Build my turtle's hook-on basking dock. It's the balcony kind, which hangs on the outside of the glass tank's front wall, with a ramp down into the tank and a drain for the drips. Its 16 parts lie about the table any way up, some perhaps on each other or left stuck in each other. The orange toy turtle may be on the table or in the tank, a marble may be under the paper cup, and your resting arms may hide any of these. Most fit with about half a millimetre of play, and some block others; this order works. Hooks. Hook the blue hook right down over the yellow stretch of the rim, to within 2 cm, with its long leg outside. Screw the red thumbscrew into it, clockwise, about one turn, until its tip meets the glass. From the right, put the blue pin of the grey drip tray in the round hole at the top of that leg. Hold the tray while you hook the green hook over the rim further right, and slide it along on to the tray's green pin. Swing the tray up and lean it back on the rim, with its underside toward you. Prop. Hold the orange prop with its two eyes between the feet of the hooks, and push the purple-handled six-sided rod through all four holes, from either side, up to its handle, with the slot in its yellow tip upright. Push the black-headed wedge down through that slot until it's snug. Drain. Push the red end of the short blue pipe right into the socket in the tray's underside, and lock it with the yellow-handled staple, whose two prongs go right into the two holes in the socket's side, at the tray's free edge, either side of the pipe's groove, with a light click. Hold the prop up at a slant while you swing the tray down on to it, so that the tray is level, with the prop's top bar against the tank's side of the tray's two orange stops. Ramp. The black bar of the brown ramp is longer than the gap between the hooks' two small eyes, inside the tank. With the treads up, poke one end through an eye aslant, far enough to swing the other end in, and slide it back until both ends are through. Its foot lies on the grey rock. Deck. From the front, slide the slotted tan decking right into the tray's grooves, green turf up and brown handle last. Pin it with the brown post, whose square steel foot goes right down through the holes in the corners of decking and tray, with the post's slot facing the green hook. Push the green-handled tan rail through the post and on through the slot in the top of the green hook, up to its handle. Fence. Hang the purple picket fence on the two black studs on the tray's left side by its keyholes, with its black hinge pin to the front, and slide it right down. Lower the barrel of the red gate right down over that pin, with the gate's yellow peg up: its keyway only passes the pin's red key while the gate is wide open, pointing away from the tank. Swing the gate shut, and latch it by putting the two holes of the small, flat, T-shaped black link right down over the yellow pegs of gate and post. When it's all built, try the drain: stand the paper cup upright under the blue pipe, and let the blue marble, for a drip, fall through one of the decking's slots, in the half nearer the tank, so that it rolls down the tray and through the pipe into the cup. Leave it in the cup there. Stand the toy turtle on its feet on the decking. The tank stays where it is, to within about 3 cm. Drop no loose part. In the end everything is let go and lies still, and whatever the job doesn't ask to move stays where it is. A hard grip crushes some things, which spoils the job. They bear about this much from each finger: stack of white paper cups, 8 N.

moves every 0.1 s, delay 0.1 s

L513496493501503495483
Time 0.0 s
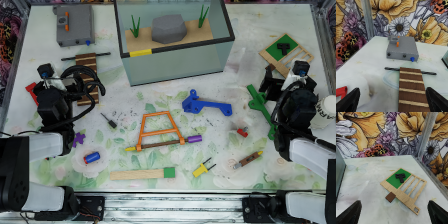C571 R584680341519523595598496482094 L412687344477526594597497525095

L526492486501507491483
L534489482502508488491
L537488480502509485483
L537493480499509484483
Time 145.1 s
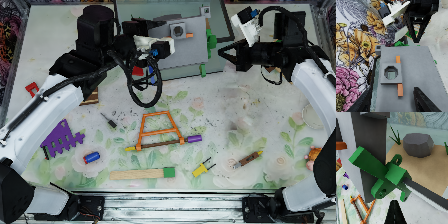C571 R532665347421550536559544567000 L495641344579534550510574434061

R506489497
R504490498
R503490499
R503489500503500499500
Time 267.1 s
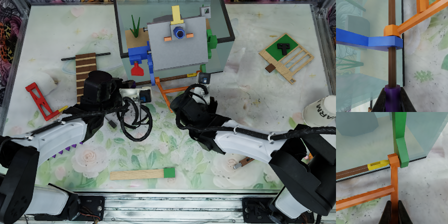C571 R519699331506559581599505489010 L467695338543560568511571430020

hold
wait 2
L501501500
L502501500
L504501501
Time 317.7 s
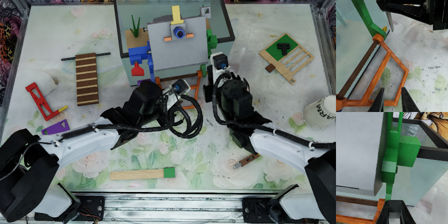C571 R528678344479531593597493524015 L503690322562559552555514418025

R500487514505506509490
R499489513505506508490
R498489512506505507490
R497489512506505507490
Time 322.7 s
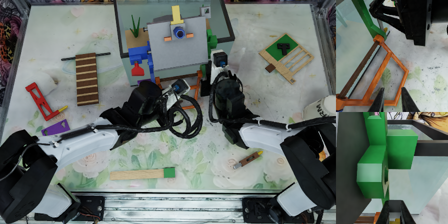C571 R527682349484525596599498517015 L503690322562559552555515418025

hold
R501497500
R502497500
R501497500
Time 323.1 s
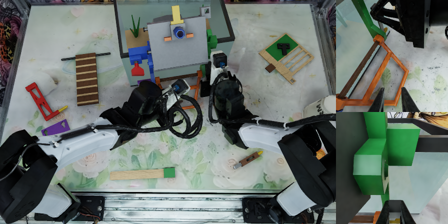C571 R527682349484525596599498517015 L503690322562559552555515418025

R501497501
R501498501
R501498501
hold
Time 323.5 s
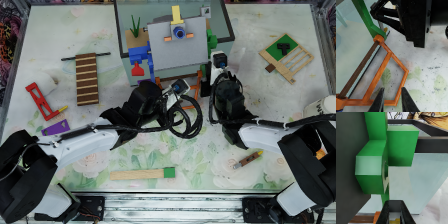C571 R527682349484524596599498517015 L503690322562559552555515418025

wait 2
R499503500
R499507500
R500512500
R500514500
R500514500
R500512500
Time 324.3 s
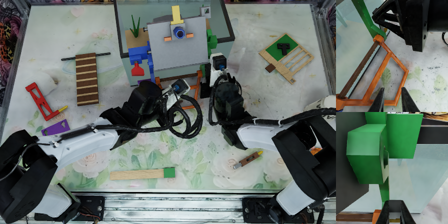C571 R527685349483523596598498517015 L503690322562559552555515418025

R501508500
R501509500
R500512500
R500512500
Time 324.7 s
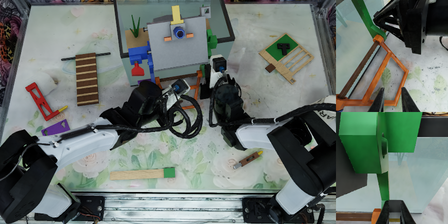C571 R527686349483522596598499517015 L503690322562559552555515418025

R500514501
R500517501497501498490
R500517501496501498490
R500517501496501498490
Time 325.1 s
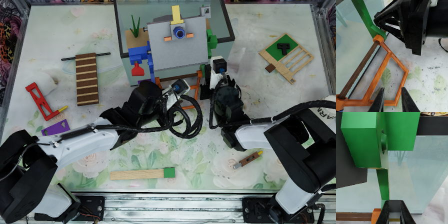C571 R527686348483519597599499517015 L503690322562559552555515418025

R500516501495500498490
R500516501495500497490
R500516501495500497490
R500516501495500497490
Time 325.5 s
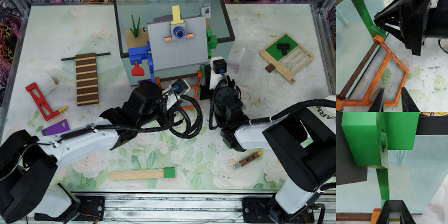C571 R527686348484519597599499517015 L503690322562559552555515418025

R500516501495500498490
R500516501495500498490
R500516501495500498490
R500516501495500497490
R500516501495500497490
R500516501495500497490
R500516501495500498490
R500516501495500498490
R500518502495500499490
R500520502494500501490
R500520503494500501490
R500520503494500500490
R500520503494500500490
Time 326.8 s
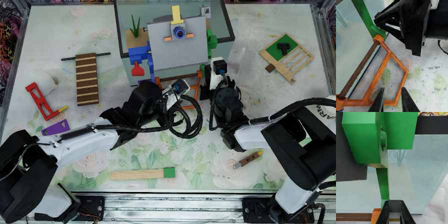C571 R527686348483518597599500517015 L503690322562559552555515418025

R499520503493500500490
R499520503493500500490
R499520503493500500490
R499520503493500500490
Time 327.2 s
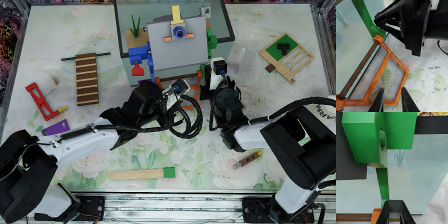C571 R527686348483517597599500517015 L503690322562559552555515418025

R499520503493500500490
R499520503493500500490
R499520503493500500490
R499520503493500500490
R499520503493500500490
R499520503493500500490
R499521502493500498490
R499523502494500496490
R499522502494500497490
R499522502493500497490
R499522502493500497490
R499522502493500497490
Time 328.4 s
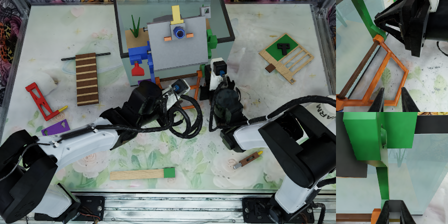C571 R527687348484517597599499517015 L503690322562559552555515418025

R500519502493500497490
R500517502494500497490
R500517502494500497490
R500517502494500497490
R500517502494500497490
R500517502494500497490
R500517502494500497490
R500517502494500497490
R500517502494500497490
R500517502494500497490
R500517502494500497490
R500508501497500499490
R500500500500500500490
R500500500500500500524
R500501500500500500524
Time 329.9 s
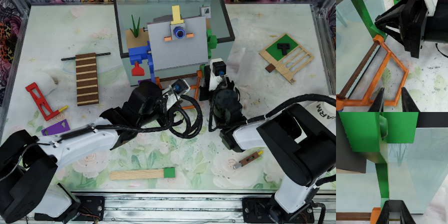C571 R527688349484517597599499517018 L503690322562559552555515418025

R500501500500500500520
hold
hold
R501498500
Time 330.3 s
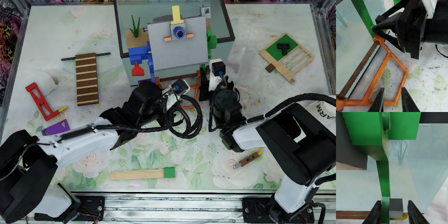C571 R527688348483518597598499517038 L503690322562559552555515418025

R503497494
R503496487
R503496488
R505492487
R504488488
R505487486502502501500
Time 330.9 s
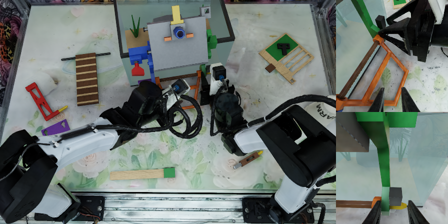C571 R528690345482520596598498519038 L503690322562559552555515418025

R504487488502502502500
R504487489502502502500
R505489490502502502500
R504491489502502501500
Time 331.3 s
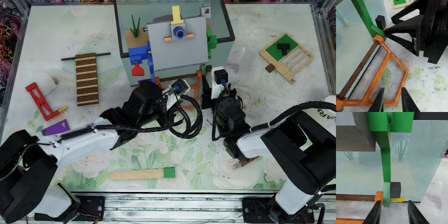C571 R528689341482519596598498519038 L503690322562559552555515418025

R504491491502502502500
R503490494502502502500
R503488497502502502500
R503488498502503502500
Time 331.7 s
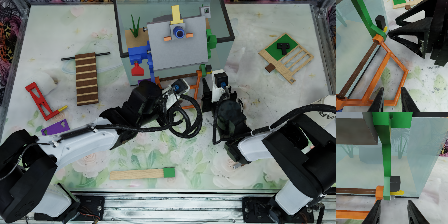C571 R529689340482520596598498519038 L503690322562559552555515418025

R502490498502502502500
R502493498501502502500
R502495498
R502498498
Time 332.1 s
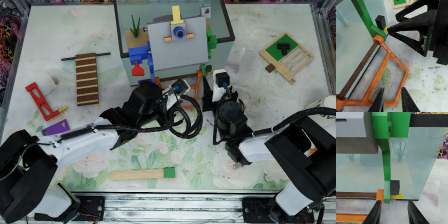C571 R529686339483518597598499518038 L503690322562559552555515418025

R501500499
R501502499
R500502499
hold
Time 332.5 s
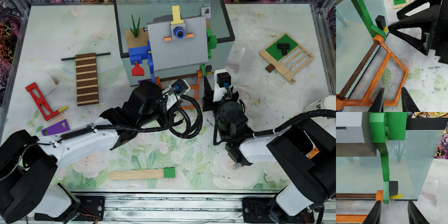C571 R529686339483518597599500517038 L503690322562559552555515418025

hold
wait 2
R496506495496499504500 L497493495505503503492
R493512489491497508500 L494486491511507506492
R490517484486496511495 L491480487516510508487
